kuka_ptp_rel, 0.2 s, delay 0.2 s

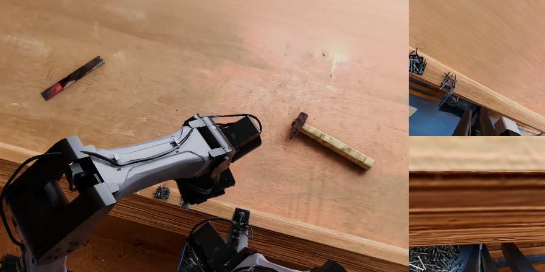R joints 53 90 21 -12 17 52, 150 -100 -50, 31 -6 -95, 0 -100 6, 3. L joints -42 106 74 -55 5 -78, 247 -9 56, -3 -8 -100, 58 -81 5, 12. Camera -2 -3 872, 42 3 -91, 24 -97 8

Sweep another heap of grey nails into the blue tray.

R: GRIP(0.5)
L: PTP_REL {A1 1.26, A2 -0.28, A3 -1.12, A4 1.01, A5 0.34, A6 1.14}
L: GRIP(11.2)
